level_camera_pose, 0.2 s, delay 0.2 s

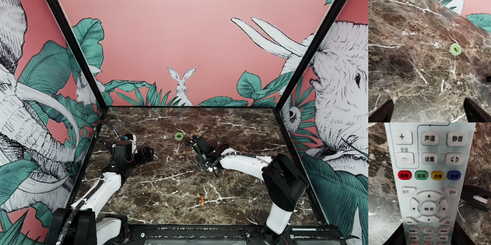R 113 832 449, 2 86 51, 82 -30 48, 49. L -192 784 449, 27 65 71, 90 -43 6, 87. Camera 903, 0 77 63, 100 0 0
R528708362502586551582470548049 L452696362527565571590457506087

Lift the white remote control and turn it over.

R525698363478565572556448564006 L470688351568554550555418514085
